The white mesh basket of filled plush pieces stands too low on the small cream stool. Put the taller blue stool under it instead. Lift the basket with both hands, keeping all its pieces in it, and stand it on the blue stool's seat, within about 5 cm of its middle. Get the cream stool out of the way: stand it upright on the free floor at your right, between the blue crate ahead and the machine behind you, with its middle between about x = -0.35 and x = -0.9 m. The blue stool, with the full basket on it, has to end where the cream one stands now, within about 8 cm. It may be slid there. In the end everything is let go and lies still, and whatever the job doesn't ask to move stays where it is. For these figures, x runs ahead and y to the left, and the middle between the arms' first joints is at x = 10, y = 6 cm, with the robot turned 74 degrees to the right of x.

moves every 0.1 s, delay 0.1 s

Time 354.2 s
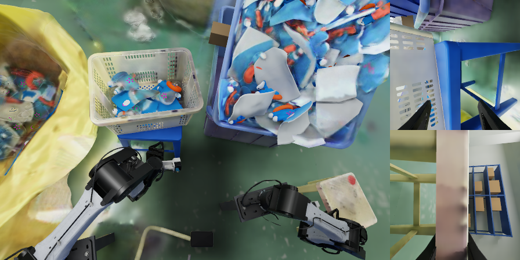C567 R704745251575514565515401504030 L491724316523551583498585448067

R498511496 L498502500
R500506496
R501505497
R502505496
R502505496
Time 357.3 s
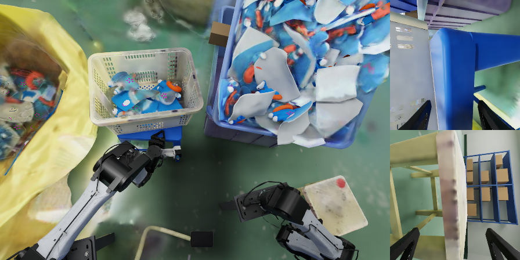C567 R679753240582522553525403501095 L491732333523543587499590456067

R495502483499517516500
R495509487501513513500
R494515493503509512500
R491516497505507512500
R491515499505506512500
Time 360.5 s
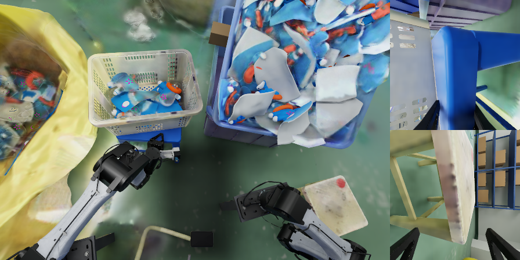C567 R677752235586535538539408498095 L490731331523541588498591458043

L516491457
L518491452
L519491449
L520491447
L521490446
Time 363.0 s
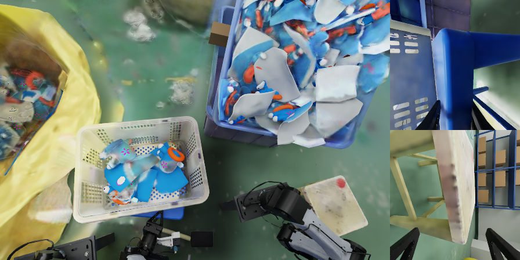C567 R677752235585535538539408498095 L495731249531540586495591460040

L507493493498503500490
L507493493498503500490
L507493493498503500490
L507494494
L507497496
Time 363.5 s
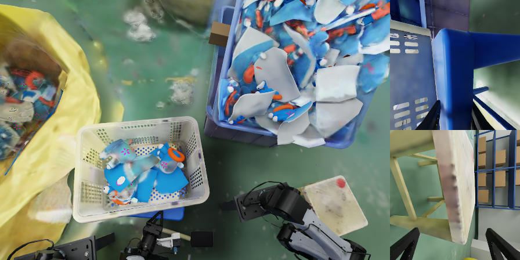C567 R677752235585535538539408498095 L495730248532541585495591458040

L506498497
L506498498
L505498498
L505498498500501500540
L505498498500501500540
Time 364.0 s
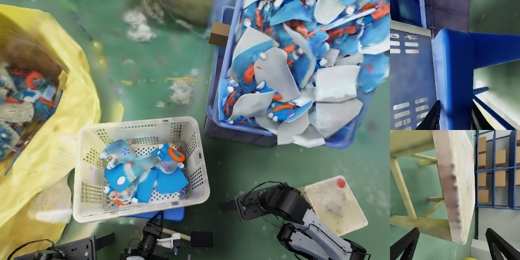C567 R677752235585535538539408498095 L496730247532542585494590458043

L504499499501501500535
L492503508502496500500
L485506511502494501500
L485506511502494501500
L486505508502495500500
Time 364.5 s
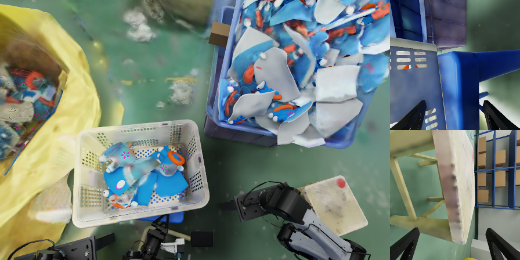C567 R677752235585535538539408498095 L501728244537543582492590457081

L489503506502496500500
L491500502498498500500
L493498500495499500500
L492496496490501501500
L496495491486503501500
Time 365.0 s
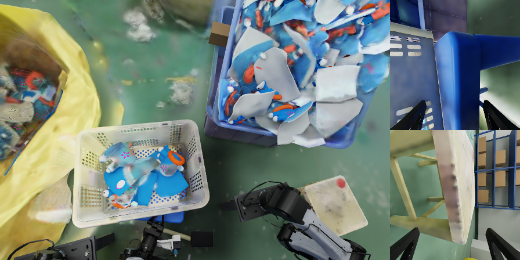C567 R677752235585535538539408498095 L495730246533544584492590456081

L504492482481504498500
L509493476478506497500
L511494471478507496500
L510496468478508497500
L510498467481508497500
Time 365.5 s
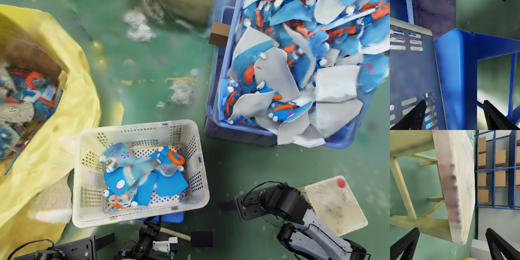C567 R677752235585535538539408498095 L494726242536558573492580441081

L511497468483508497500
L510498476487506498500
L507498484491504499500
L506499489494503500500
L505498491495503500500
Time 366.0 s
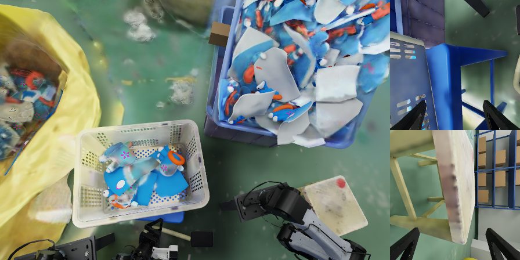C567 R677752235585535538539408498095 L495726235541566563491572431081

L506498492496503499500
L507497492496503499500
L506497493497502499500
L504498495
L501499498
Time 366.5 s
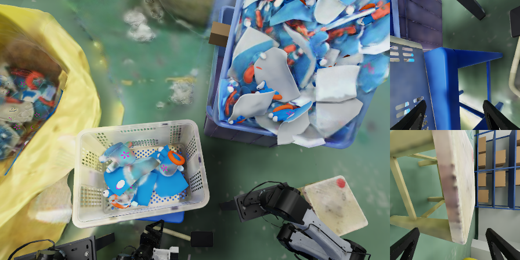C567 R677752235585535538539408498095 L497726233542568560490569429081

hold
hold
hold
hold
hold
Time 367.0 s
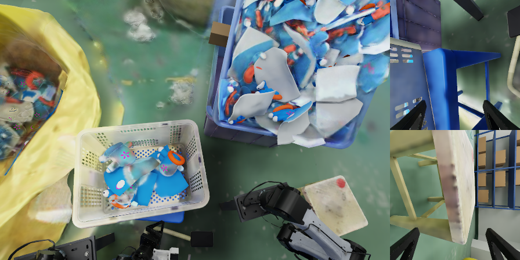C567 R677752235585535538539408498095 L497726233542569559489569428081

hold
hold
hold
hold
hold
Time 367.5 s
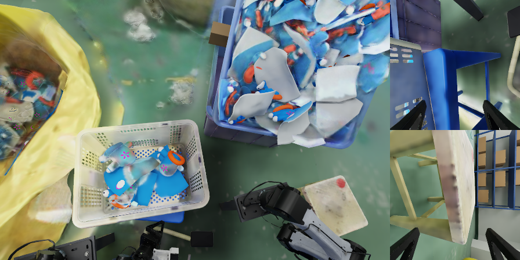C567 R677752235585535538539408498095 L497726233542569559489569428081

hold
hold
hold
hold
hold
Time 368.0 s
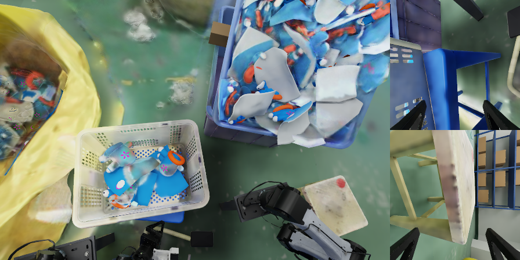C567 R677752235585535538539408498095 L497726233542569559489569428081

done
